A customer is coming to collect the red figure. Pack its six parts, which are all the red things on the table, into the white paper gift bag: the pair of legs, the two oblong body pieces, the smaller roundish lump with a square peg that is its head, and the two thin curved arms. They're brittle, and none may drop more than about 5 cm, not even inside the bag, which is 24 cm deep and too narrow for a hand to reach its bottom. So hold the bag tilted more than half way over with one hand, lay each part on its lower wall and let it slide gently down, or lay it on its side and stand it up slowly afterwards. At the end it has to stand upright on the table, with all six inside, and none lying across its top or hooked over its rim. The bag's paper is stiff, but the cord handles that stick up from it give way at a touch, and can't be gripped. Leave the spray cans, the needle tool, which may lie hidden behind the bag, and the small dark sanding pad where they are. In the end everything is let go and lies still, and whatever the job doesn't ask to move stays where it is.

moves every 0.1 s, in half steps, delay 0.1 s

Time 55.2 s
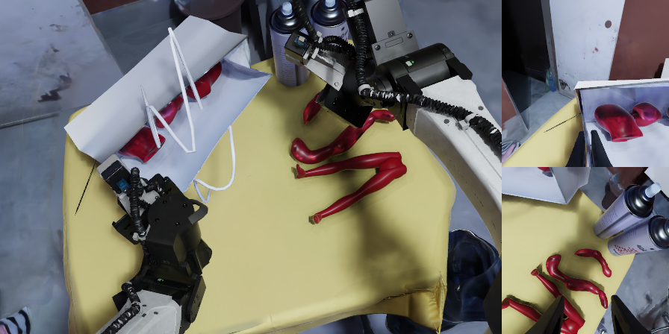C564 R510668363464579550552472581045 L427671335435512575575495565006

R514576533487452516500 L502450500486498520495
R513562539490454518500 L502454498484498519495
R513548539494456519500 L501458496484498521495
R510546532494456519500 L501460494482498521495
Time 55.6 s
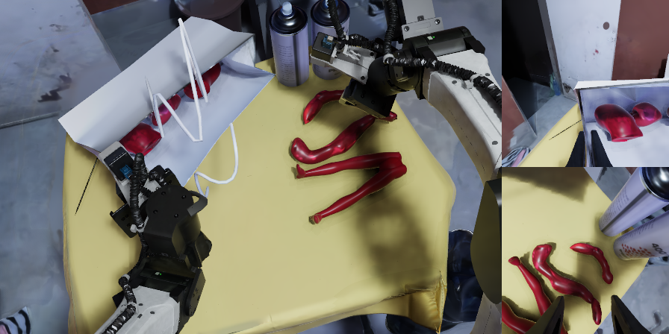C564 R517681372454580539539479590045 L428667336435512575576504565006

R511552527490458518500 L499466494486498518495
R512558523486458520500 L499470494491496513495
R513558517484460519500 L499472494496496509495
R504544499484468517500 L499472494497496507495
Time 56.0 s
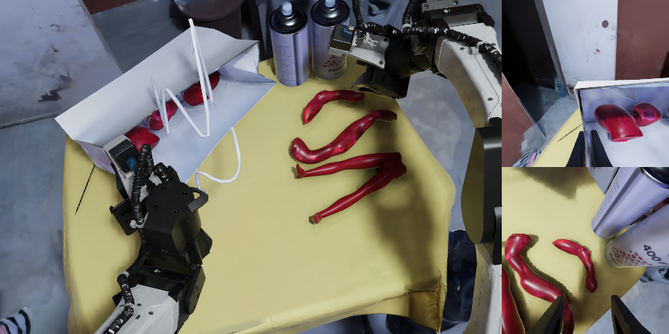C564 R522689383445577531526480595045 L428666336435512575576512564006

R501536486482472517500 L499474496499498506495
R496530481480474517500 L499474496
R496528487482476517500 L499476496
R499534482481480515500 L499482496
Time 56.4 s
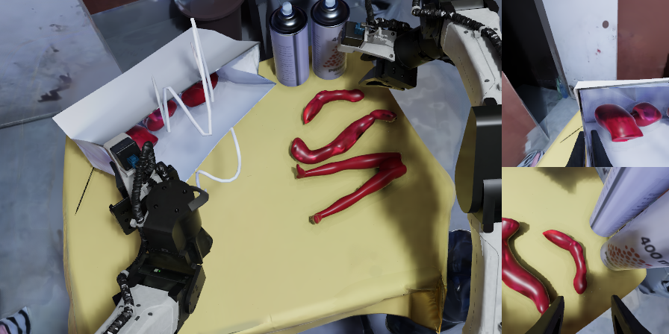C564 R525694389440576525515480597045 L428664335434511574575515564006

R499532471477484514500 L498492498
R495526471479486514500
R493522472479488514500 L500506500
R495522473481488515500 L500506500
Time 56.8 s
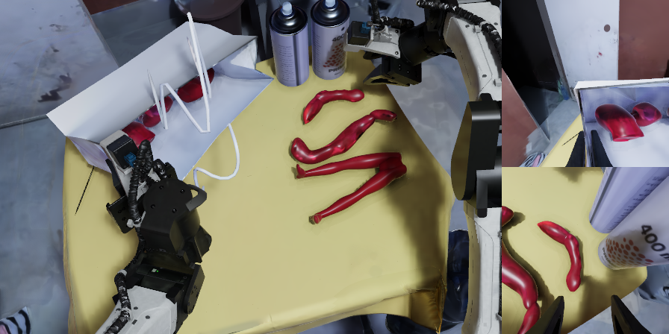C564 R527697391438576520509482598045 L428661335433510574574514565006

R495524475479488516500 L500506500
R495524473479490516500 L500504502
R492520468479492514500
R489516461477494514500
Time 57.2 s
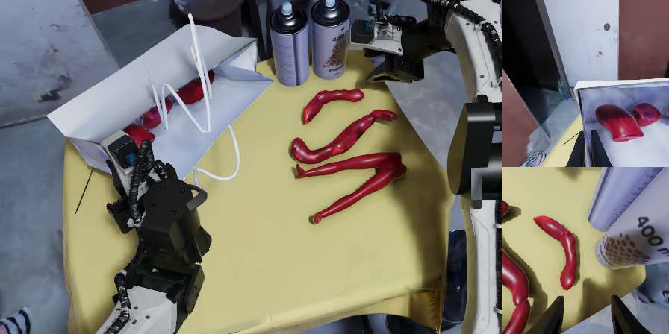C564 R528699393436575518506482598045 L428662335433510574574515565006

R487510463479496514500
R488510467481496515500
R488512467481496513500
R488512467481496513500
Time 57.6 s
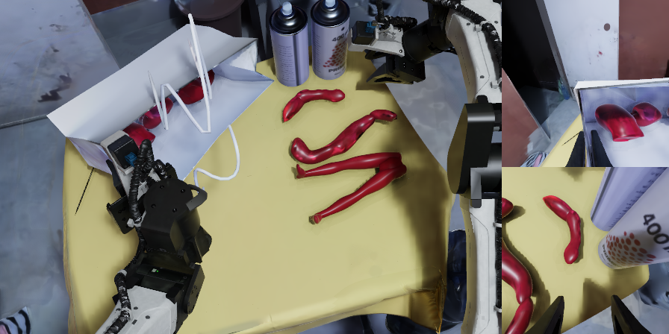C564 R528699392436575516505483598045 L428662335433510574574515565006

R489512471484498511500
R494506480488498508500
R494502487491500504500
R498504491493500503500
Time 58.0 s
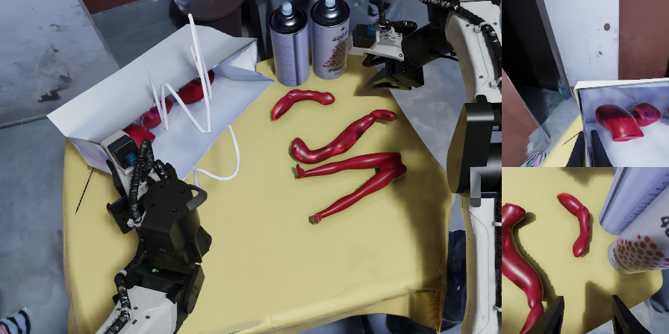C564 R527700389432573511504489599045 L428662335433510574574515565006

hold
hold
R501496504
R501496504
